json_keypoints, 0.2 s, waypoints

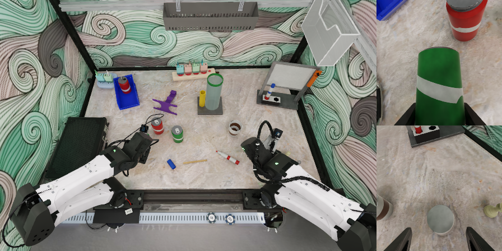R 197 -300 95, 70 -34 -63, -49 -87 -8, 65. L 202 233 79, 61 9 -79, -23 -93 -28, 52. Camera -157 2 876, 51 2 -86, 0 -100 -2
{"right": {"points": [113.3, -259.5, 169.6, 218.5, -263.4, 97.9, 176.5, -337.5, 91.1]}, "left": {"points": [129.0, 222.3, 173.5, 194.0, 199.1, 68.9, 210.8, 266.2, 89.4]}}

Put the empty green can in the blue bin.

{"right": {"points": [97.5, -236.9, 170.1, 199.1, -245.6, 93.5, 155.5, -320.1, 92.8]}, "left": {"points": [149.0, 232.6, 187.1, 204.0, 217.1, 76.2, 229.0, 275.1, 101.3]}}
